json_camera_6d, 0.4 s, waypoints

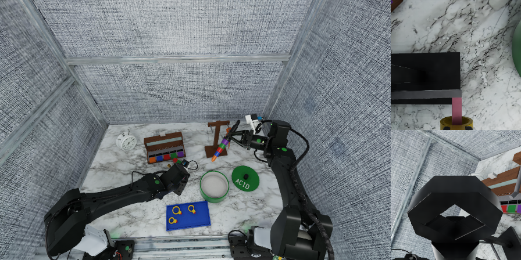R 150 24 675, -89 -23 39, 32 30 90, 20. L -74 251 782, 25 17 95, 85 44 -30, 12. Camera 846, -1 -66 -76
{"right": {"position": [0.150, 0.024, 0.675], "rotation": [0.320, -0.927, 0.197, 0.316, 0.301, 0.900], "gripper": 0.020}, "left": {"position": [-0.074, 0.251, 0.782], "rotation": [0.470, -0.882, 0.033, 0.845, 0.439, -0.304], "gripper": 0.012}}

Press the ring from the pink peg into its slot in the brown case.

{"right": {"position": [0.150, 0.024, 0.675], "rotation": [0.320, -0.927, 0.197, 0.316, 0.301, 0.900], "gripper": 0.000}, "left": {"position": [-0.077, 0.247, 0.767], "rotation": [0.454, -0.889, 0.058, 0.843, 0.407, -0.353], "gripper": 0.000}}
